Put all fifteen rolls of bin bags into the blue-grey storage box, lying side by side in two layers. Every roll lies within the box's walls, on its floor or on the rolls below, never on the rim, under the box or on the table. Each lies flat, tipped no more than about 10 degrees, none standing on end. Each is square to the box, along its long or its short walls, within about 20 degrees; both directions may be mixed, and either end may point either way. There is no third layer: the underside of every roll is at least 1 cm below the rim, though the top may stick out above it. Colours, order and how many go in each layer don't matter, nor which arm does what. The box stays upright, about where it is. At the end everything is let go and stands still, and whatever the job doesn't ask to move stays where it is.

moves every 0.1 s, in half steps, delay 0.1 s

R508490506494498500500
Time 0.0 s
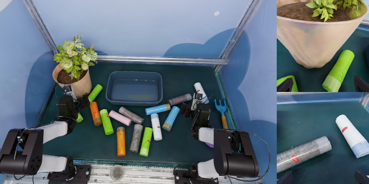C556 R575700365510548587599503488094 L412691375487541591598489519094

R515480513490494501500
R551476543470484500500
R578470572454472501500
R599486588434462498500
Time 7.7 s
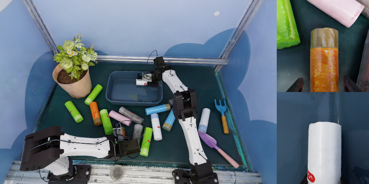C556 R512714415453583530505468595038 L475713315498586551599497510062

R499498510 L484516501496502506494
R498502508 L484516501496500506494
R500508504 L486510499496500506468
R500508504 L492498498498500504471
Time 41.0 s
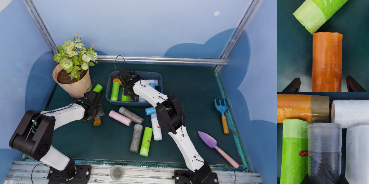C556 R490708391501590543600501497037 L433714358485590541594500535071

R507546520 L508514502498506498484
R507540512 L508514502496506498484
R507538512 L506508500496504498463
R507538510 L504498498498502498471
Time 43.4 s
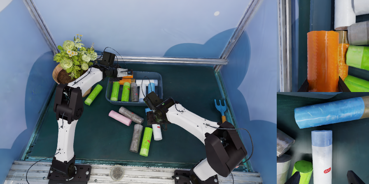C556 R524699339499597526600499506071 L474694416538576552499557418038

R499496480 L521468515512506491490
R501496478 L519468515510506491490
R503494478 L517472513510504491490
R503494478 L513478509506502494490
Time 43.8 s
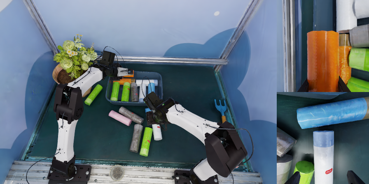C556 R523699339498597526600500507071 L475692417541574553498559419038

R503494482 L506492504
R501498486 L504496502
R503502490
R504504492
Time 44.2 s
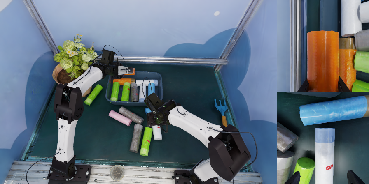C556 R523698337496596527600501509071 L476689418544571555499561421038

R504502496 L500506498
L500506496
L500506496
L500504496
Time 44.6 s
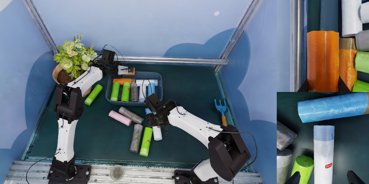C556 R523698336497597526600501509071 L476689418544571555499561421038

L498504498
L498504498
L498504498
L500504496
R498508506 L498510500496502502490
R499518510 L498518502492504502490
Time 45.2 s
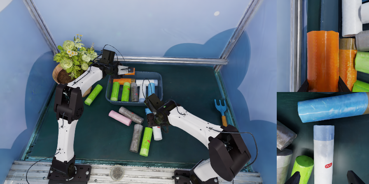C556 R523698336497597526600501509071 L476690418544572555499561421038

R495548522 L499538510488506503490
R494576534 L499554516486508501490
R492592539 L497560516490508501490
R492590543 L493560516494506502490
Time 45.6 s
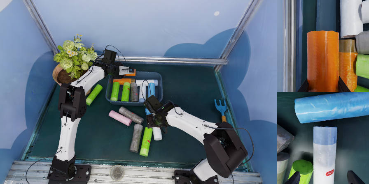C556 R523705337498597524599500510071 L478696420544574550498557418038

R490558541506502504500 L493536512
R488536537506502504500 L497512514
R492518527506502504500 L497492514506504498490
R497514520 L497484512506504498490
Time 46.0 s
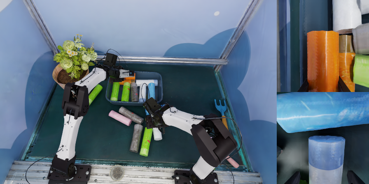C556 R522714340498597525599500510071 L477704421543577546497553415038

R501512514 L497486510506504498490
R503512510 L497488510506504500490
R504514508500502500485 L494490508506504500490
R504514508498502498485 L494490508506504500490
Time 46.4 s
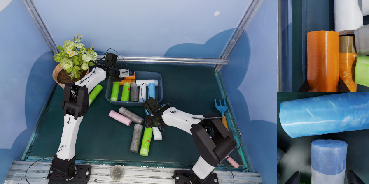C556 R522714341496596526599501510068 L477703421544577547497553415038

R504510504498502498464 L494488508504502500514
R502500500498502498471 L496488504504500500510
R498458498502496498486 L475462483500486498506
R498424494502492496490 L454438461496470498500
